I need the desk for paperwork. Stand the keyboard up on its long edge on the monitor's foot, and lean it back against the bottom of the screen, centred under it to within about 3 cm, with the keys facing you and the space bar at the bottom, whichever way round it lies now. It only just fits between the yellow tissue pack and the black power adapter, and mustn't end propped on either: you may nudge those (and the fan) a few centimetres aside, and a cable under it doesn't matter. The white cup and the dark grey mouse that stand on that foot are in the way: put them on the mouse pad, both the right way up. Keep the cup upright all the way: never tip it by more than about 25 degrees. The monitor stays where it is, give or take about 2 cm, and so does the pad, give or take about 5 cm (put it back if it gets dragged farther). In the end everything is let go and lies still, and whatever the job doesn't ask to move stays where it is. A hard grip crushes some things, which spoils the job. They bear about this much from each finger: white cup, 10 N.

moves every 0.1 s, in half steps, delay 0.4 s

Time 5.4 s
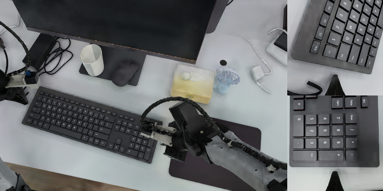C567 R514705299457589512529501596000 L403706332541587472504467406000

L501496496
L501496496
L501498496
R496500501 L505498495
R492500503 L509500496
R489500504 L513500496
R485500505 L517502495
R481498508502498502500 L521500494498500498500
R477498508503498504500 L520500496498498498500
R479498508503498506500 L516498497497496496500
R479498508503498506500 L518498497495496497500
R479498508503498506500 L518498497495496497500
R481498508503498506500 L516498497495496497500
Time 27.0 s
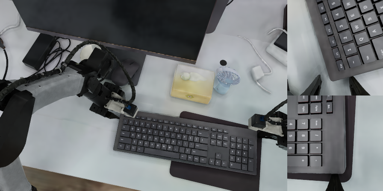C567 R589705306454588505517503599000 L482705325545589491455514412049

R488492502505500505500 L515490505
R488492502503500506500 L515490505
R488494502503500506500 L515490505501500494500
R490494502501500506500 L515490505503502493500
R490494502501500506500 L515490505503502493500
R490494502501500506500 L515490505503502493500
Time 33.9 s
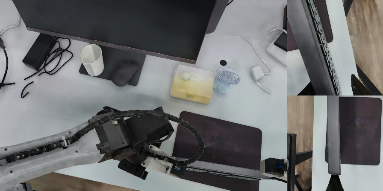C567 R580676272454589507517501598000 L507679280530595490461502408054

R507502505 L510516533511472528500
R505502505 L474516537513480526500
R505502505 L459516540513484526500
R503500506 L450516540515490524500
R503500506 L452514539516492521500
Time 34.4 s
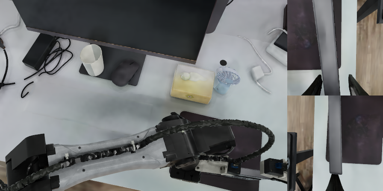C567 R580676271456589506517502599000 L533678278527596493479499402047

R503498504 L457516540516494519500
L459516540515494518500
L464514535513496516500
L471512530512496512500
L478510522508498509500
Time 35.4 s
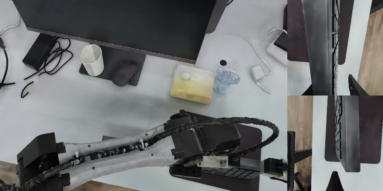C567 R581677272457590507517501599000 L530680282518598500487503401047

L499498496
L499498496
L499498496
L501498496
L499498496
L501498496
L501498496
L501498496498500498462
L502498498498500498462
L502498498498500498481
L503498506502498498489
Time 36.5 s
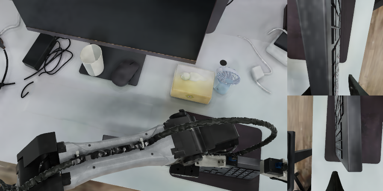C567 R581677272457590507517501599000 L529681283516599502486504401047

L503498506502498498489
L503498506502498498489
L503498506
L503498504
L501498504
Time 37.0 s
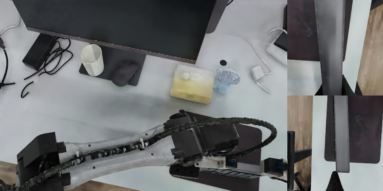C567 R581676272457590507517500599000 L528681282515599500485502401020

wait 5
R524500496
R548500493
R543502492 L500476502
R523508492496494501500 L500452502
R480506504499502504500 L466436504502506500490
R453502521503512506500 L434424506502512498490
R405496556512534510500 L383432505501524494490
R369490585519556517500 L344434504502534491490
R347488611526574522540 L330444503502540487490
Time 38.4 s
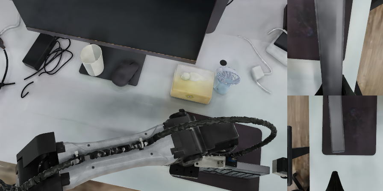C567 R587675272457590511520498598000 L527680282514599499486501401020

R347488632529588527540 L340454501501546486490
R346498648530598531540 L347466499499550486490
R340504661534606532540 L349474499499552486490
R335512675541614533540 L347478497498554488490
R331512685547620534527 L346480493498554490490
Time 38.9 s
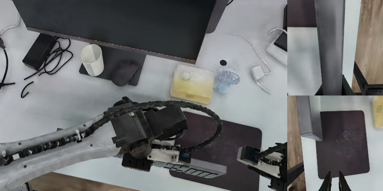C567 R564674280457587525534490594027 L497674285510600498478500402020

R336514691554624537511 L370480489497554492490
R350506690560624538500 L390484486497552492490
R360482690569620542500 L428486483495548493490
R359466684573612544500 L452486482494542491490
R361474664569604542500 L483486483494536491490
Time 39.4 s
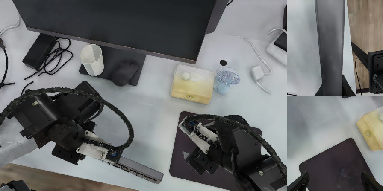C567 R531684298468581548569485571090 L461672288512599496462501407020

R371490641562598538500 L501486486496528491490
R398500612550588531500 L512486486496520491490
R426510585541578523500 L514486487496514491490
R465514553531562513500 L514486487496510491490
R486516533523550506500 L514486487494508491490
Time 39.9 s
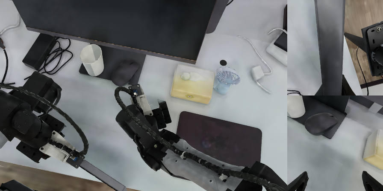C567 R496691328496561579597484517092 L445672288511599493447500415020

R510520510514534497500 L512486490497506492490
R516518501511524496500 L509488494497504494490
R519518494509516494500 L508488499
R512514498509512496500 L505490503
R506512499509510496500 L505492505
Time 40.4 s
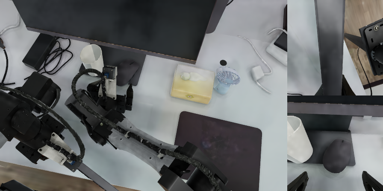C567 R478692344519546587598498480092 L446671287512599491443500418020

R504512499510508498500 L503498504
R502510500510506498500
R502508500508504499500
hold
R502504502
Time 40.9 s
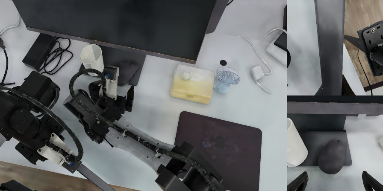C567 R480693344525545586596497474092 L447670286514598490442501419020

R502506500
R502508500
R502508500
R502506500
R500502500
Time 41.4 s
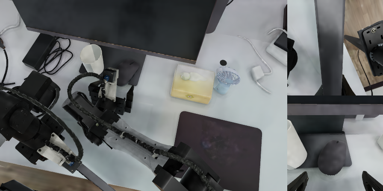C567 R480693344527541587596498471092 L447670286514598490442501419020

hold
hold
hold
R504508522
R508516543
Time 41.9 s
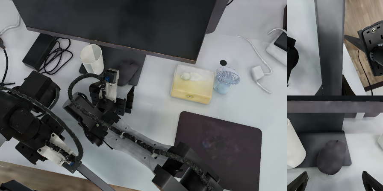C567 R480694344527541587596497471092 L447670286514598490442501419020

R511522563
R514522575
R516516576
R511510571501498506500
R503506558501496506495
R499504551501494504495
R496498533501494504492
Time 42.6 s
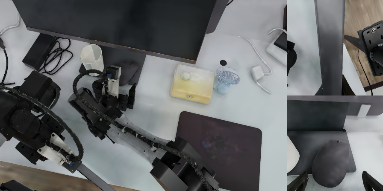C567 R482700351529541586595495471092 L447670286514598490442500419020

R494494521501494504492
R496494513498496502492
R498494513498496502492
R498492513501498504492
R500494512500498502495
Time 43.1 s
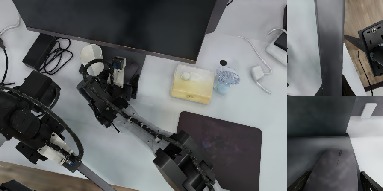C567 R484703360528541587596496471084 L447670286514598491442501419020

R502492510
R499494508
R499494504
R496494501
R496498499500500502495
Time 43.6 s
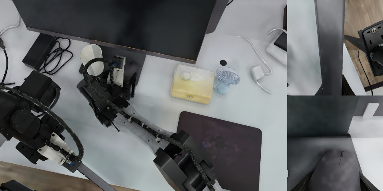C567 R484703361527542587596496472072 L447670286514598491442501419020

R496498499500500502495
R496498499500500502492
R498498498500500502495
R500498498500500500495
R500498500500500500506
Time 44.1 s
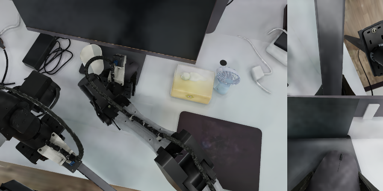C567 R484703362527542587596497472071 L447670286514598491442501419020

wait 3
R498480490
R497464482
R492456443
R486448403
R520444378502486502506
R556444374505474505500
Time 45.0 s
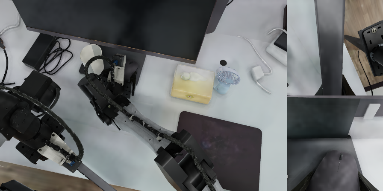C567 R484703362526542587596497472070 L447670286514598491442501419020

R600442392510464508506
R500500500500500500500
R500500500500500500506
R483508505
R535526457492500489506
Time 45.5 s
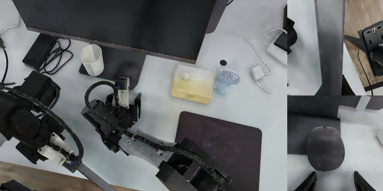C567 R491704338522547585598488482064 L447670286514599491442501419020

R516506477495500495500
R506490487497500496506
R506490487
R506490487497498496506
R506490487
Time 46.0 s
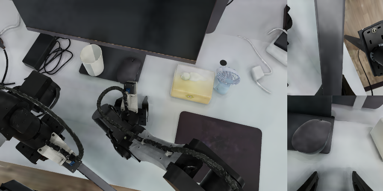C567 R494704338521547586598489482058 L447670286514599491442501419020

R502492489500500498506
R499492496
R498492500502500502506
R498492502
R498492502
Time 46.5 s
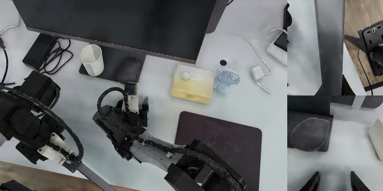C567 R495704336521548585598487483052 L447670286514599491442501419020

R498492502
R498494502
R498494502
R498496502
hold
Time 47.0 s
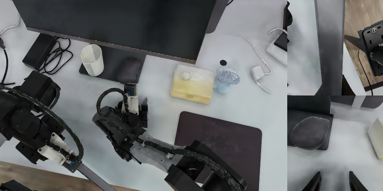C567 R495704336521548585598486483048 L447670286514599491442501419020

hold
R481480509507504503540
R466460514511508506540
R441446533520512511526
R431450545524516510506
R449488542517518505500
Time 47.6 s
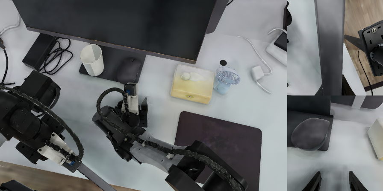C567 R495703336521548585598487483058 L447670286514599491442501419020

R473532531507516495500
R501560514498512488500
R509560504496508487500
R512550500494506489500
R508542501494504491500
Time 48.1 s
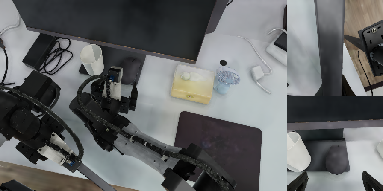C567 R481686344521535591597504476092 L447670286514599491442501419020

R506542501494504491500
R506542501495502493500
R506540499495502493500
R506530499497502494500
R504514499
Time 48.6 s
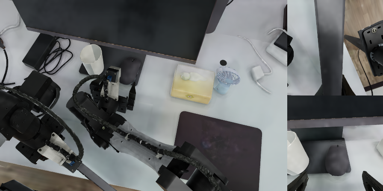C567 R481688345525534591596502473092 L447670286514599491442501419020

hold
R498492502
R498492502
R498492502
R498496502
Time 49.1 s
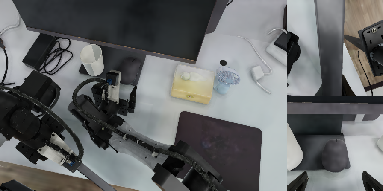C567 R482695345527535590596497472092 L447670286514599491442501419020

R498496502
R498496502
hold
hold
R506506523498502500500
R513516547496504501500
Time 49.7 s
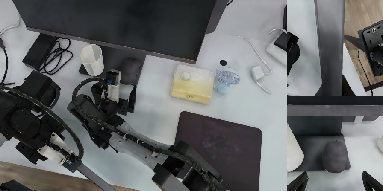C567 R482694345527535590596498472092 L447670286514599491442501419020

R517528562494504501500
R529546568489502496500
R532558563487500494500
R525556557488496492500
R512548545489492494494
R507542539491492494494
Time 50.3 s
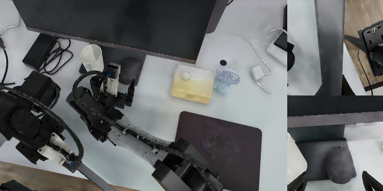C567 R481693352528533590595503469092 L447670286514599491442501419020

R498530525493492495489
R494522513493492497489
R494518503493492497489
R494514501493492497493
R496514501495492497500
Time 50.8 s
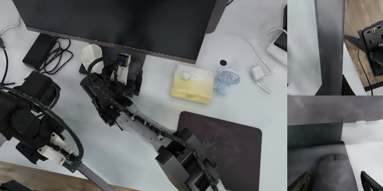C567 R487700363531535588594501466085 L447670286514599491442501419020

R496514501495494497500
R498514500496496499500
R498512500
R498512500496496501494
R500510500498498498494
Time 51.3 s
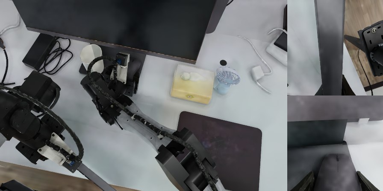C567 R486700363530536588595499468072 L447670286514599491442501419020

R500508498498498498489
R500506498500500498489
R500506498500500500489
R502506498500500500494
R502506498500500500494
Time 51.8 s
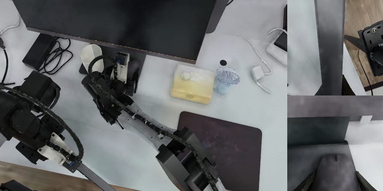C567 R486701364528537588595499470065 L447670286514599491442501419020

R502506498498500500494
R502506498498500500504
R500506498
R500506498
R500506498
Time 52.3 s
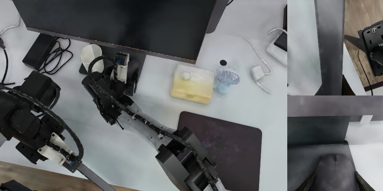C567 R486701364528537589595499470063 L447670286514599491442501419020

R502506498
R500506498
R502506498
R502504498
R502504498
R502504498
R502504498
R502504498
R501490496
R501478492
R496456480
R495436470
R486428446
R474420425
